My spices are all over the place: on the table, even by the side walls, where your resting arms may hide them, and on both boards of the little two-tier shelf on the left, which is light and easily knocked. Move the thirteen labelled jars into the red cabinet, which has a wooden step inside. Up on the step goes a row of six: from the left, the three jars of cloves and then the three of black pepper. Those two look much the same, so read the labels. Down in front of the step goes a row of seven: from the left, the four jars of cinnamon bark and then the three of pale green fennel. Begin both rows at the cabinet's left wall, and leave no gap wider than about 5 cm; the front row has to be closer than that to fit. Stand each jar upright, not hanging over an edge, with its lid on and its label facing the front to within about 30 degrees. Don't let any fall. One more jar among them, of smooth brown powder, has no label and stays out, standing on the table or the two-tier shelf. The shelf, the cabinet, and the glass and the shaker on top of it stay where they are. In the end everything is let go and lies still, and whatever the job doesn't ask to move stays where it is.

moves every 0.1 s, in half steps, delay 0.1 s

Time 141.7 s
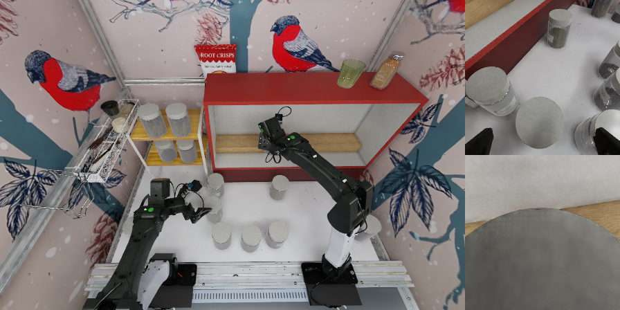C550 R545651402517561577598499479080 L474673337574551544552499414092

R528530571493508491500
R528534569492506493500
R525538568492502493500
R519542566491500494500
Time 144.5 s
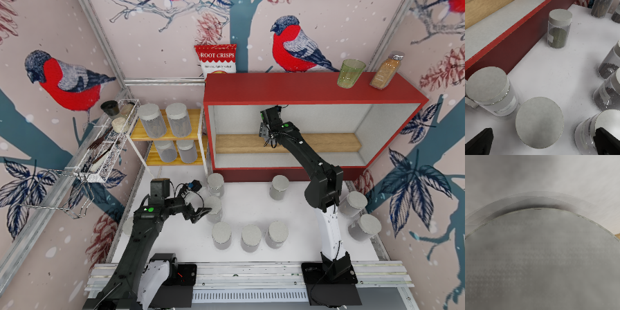C550 R551662425520562576597498475080 L474673337574551544552499414092

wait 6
R501500498500500500514
R501500498500500500512
R501500498500500500509
hold
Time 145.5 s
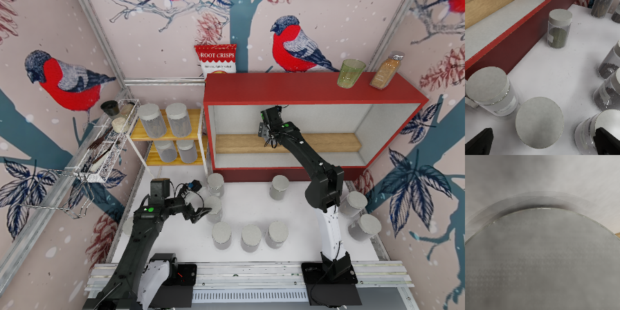C550 R551661425520562576597499475091 L474673337574551544552499414092

R499506502
R499508502
R497488480
R495468457497502501500
R493446437
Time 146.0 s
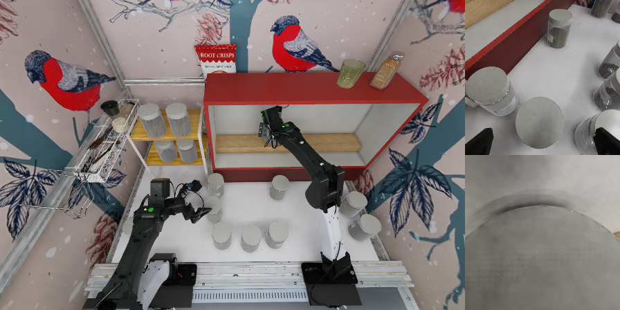C550 R552661423521563575597497476091 L474673337574551544552499414092

R487430424
R483438424504502501500
R483452433502502501500
R487476452502502501500
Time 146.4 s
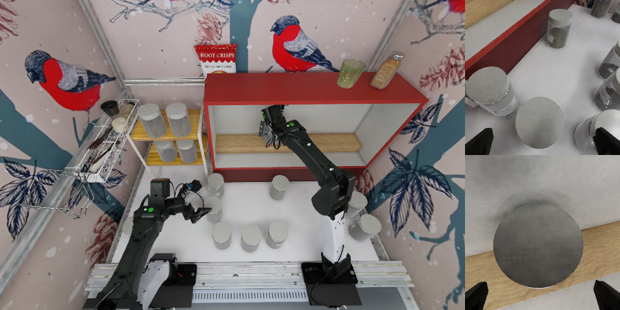C550 R549649413518561577597500477091 L474673337574551544552499414092

R489490463501500503500
R486488454503498503500
R484486448506496507500
R481492434506492507500
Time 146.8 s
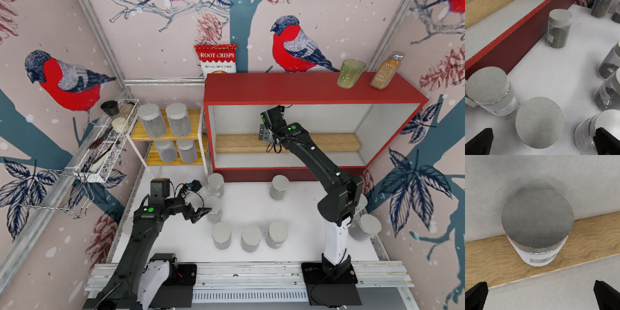C550 R548648405518562576598499478091 L474673337574551544552499414092

R481500428503490508500
R482510426503488508500
R479514427502488507500
R479520427502486507500
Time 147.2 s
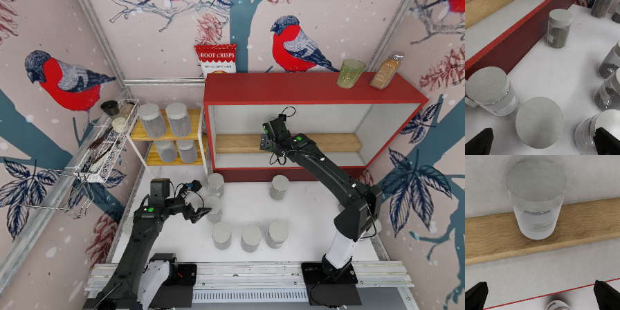C550 R548649392513563577599499484091 L474673337574551544552499414092

R477520428500486506500
R479524427500486506500
R481524428500486506500
R484526427500486506500
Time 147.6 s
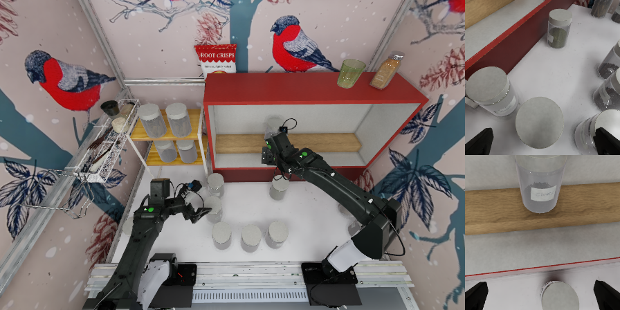C550 R547653378508563577600498491091 L474673337574551544552499414092

R485526425500486506500
R486526426500486506500
R488526426500488504500
R492528428499488502500
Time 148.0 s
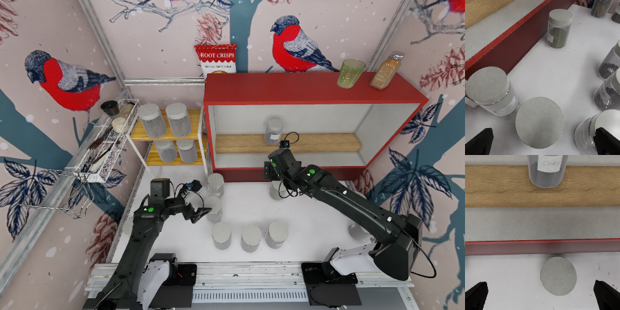C550 R547657363500564577600499501091 L474673337574551544552499414092

R494530429499488502500
R501534427498490499500
R505536427497490497500
R508536426497490497500
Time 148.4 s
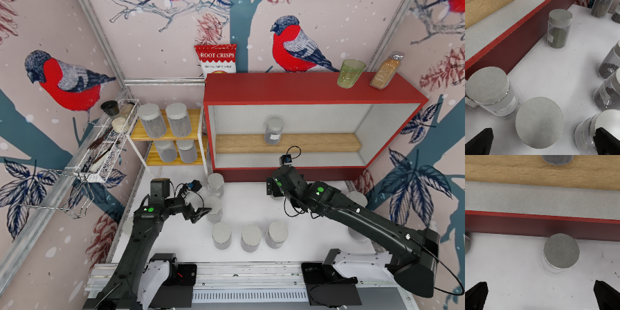C550 R547661352494564576600499509091 L474673337574551544552499414092

R511540423498490495500
R514542422498490495500
R516542422498490495500
R519540426500492494500
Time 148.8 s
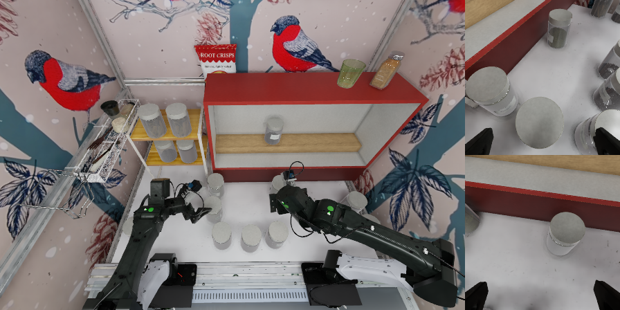C550 R547666338486564576598499519091 L474673337574551544552499414092

R521542426500492494500
R522542429500490494500
R525542432500490494500
R524542434502488494500
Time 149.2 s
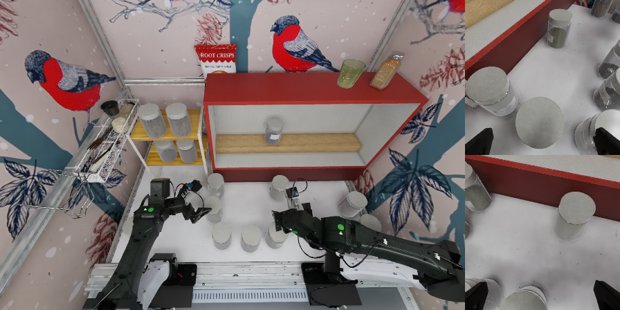C550 R549671325478563574596500529091 L474673337574551544552499414092

R524544434502486494500
R522546440505486493500
R522540451505490493500
R521534463505494493500
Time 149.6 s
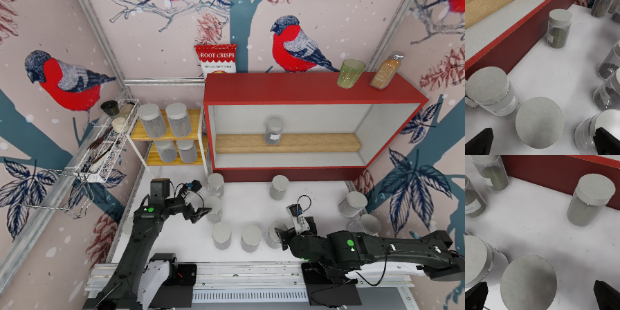C550 R550678312465562570590501544091 L474673337574551544552499414092

R516528476505498493500
R513524484506500496500
R511520489505500498500
R509518493
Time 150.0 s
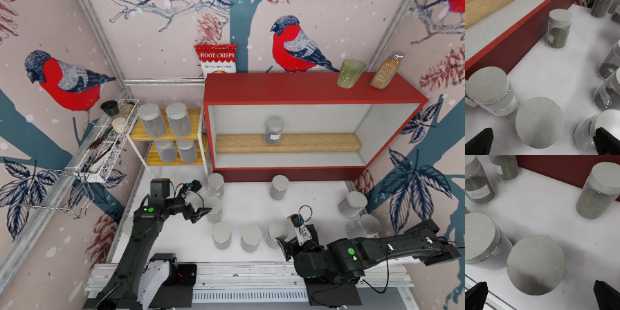C550 R550681308462562568587501548091 L474673337574551544552499414092

R509516495506500496500
R507514494506500496500
R505514493506498496500
R504514495506500496500
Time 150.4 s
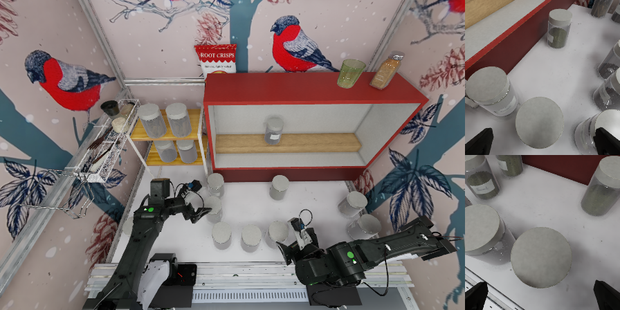C550 R550684305458562567586503551091 L474673337574551544552499414092

R506510500507502494500
R506506502507502494500
R507502505507504494500
R507502505507502494500
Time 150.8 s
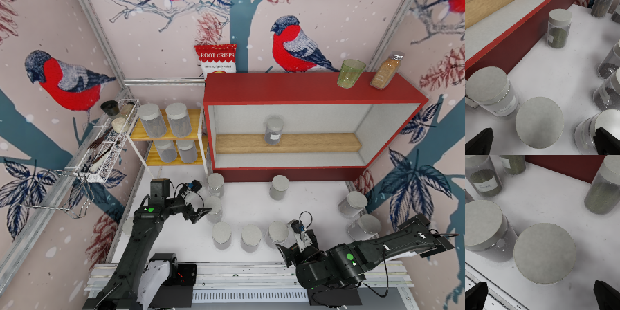C550 R550685304457561566586503552091 L474673337574551544552499414092

R506502507506502491500
R506504507506502491500
R507504505506502491500
R507502505504502495500
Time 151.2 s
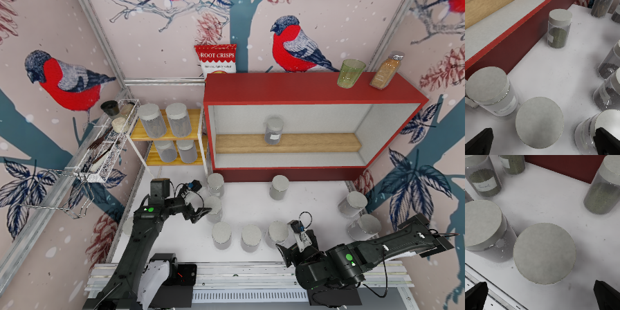C550 R550685305459561567586501551091 L474673337574551544552499414092

R505500504
hold
hold
hold
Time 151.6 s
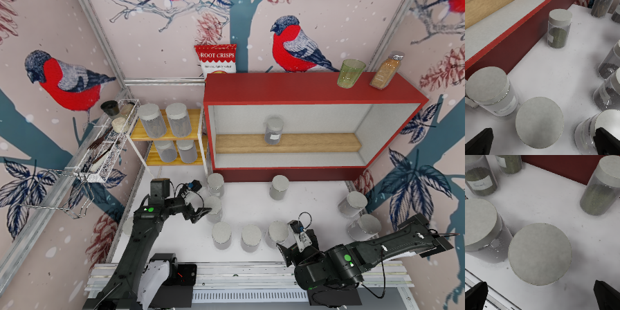C550 R551685305460561569586499551091 L474673337574551544552499414092

R481512503498496506500
R464526505494492509500
R463534511495492507500
R464534509495492507500
R464526503495490507500
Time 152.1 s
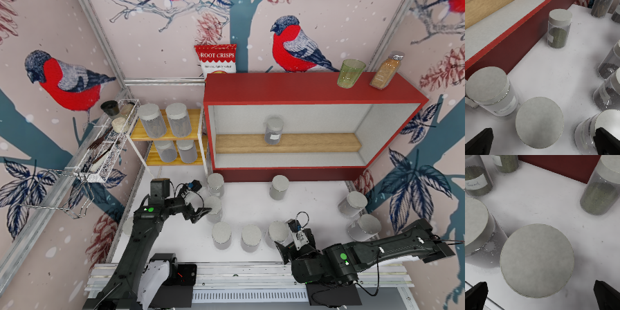C550 R549690308461560570587499549091 L474673337574551544552499414092

R467522502494490509500
R468518500493490506500
R470518501493492506500
R470518499493490506500
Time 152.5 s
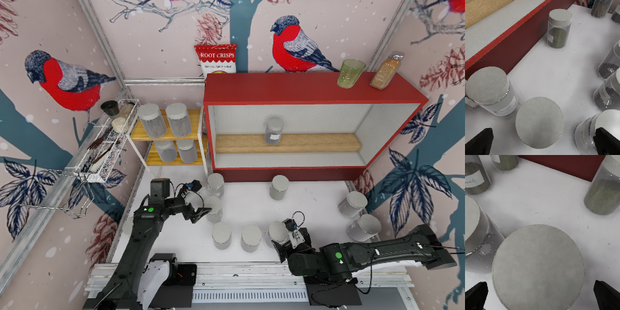C550 R548694310460560570587500550091 L474673337574551544552499414092

R472522500496490505500
R471522502496492505500
R470518501495492507500
R469516503495492507500
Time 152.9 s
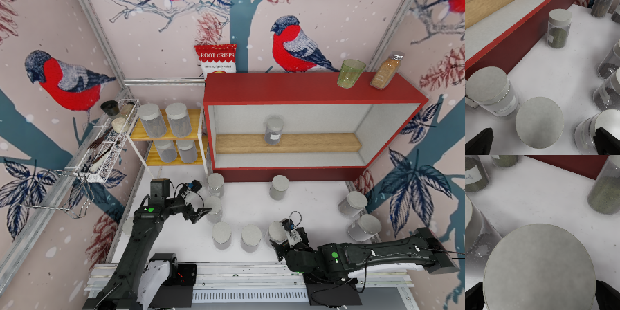C550 R547697312460560569587499550091 L474673337574551544552499414092

R471516503494492509500
R471516503494492509500
R469516503494490509500
R469514503496490509500
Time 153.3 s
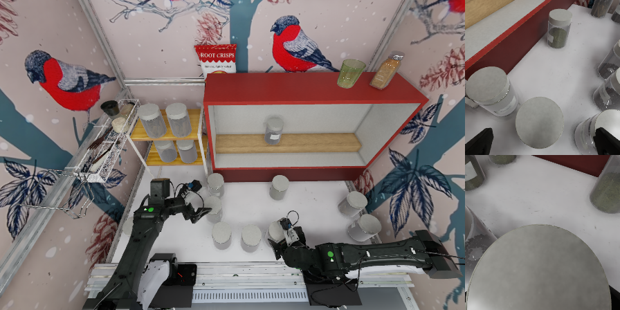C550 R546701314461560569587499550091 L474673337574551544552499414092

R469514503496490509500
R475518503496492505500
R481522503495494502500
R483514500497494503500
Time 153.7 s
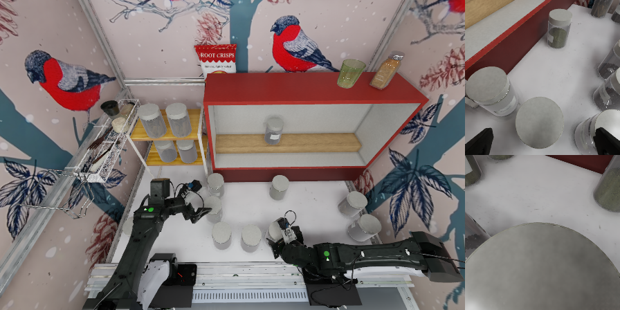C550 R545705315462561569587498550091 L474673337574551544552499414092

R482504497496494505500
R481496494497494507500
R481494494496494509500
R481494494496494509494
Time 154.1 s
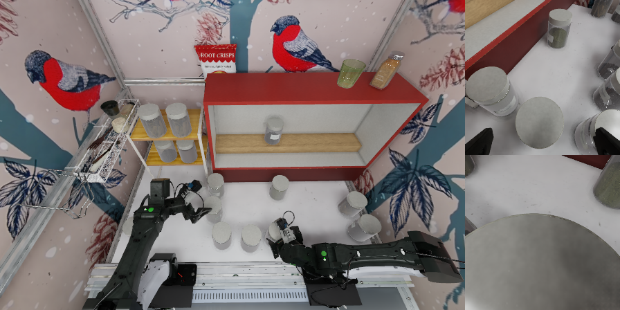C550 R546706315463562569587497549091 L474673337574551544552499414092

R483494495497494507494
R484496496498494506488
R489498496499496504488
R494500498499498504488
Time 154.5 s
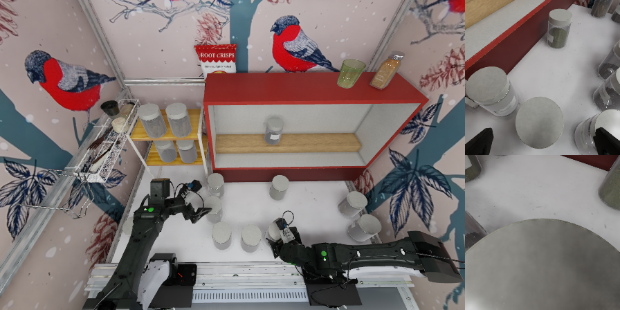C550 R544706315460562568586499551080 L474673337574551544552499414092

R496500499499500502488
R498500499499500502494
R500500500500500500494
R497484501500500500494
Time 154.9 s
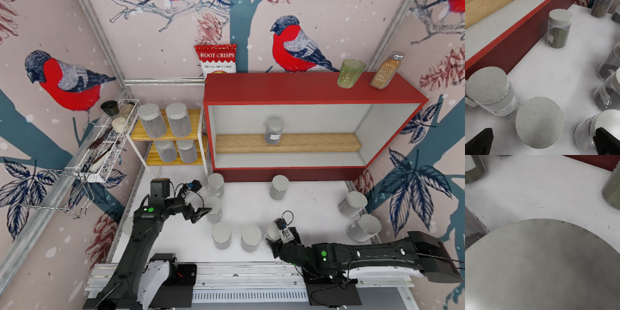C550 R543706315459561567585500552080 L474673337574551544552499414092

R496468500500500500504
R504456501
R509448504501504496500
R511462504502504494500
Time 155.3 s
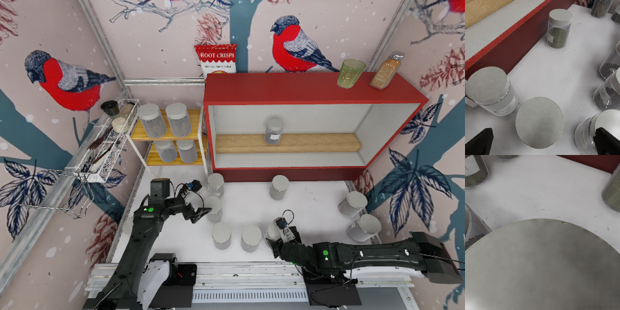C550 R543701315457561567585502552080 L474673337574551544552499414092

R511480504503504493500
R511490504503504493500
R507490505503504497500
R504488506
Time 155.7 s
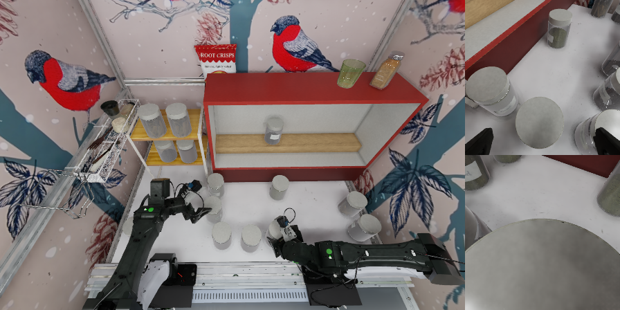C550 R544700314459562567585500552080 L474673337574551544552499414092

R502486505
R502486505
R500486506
R500490504
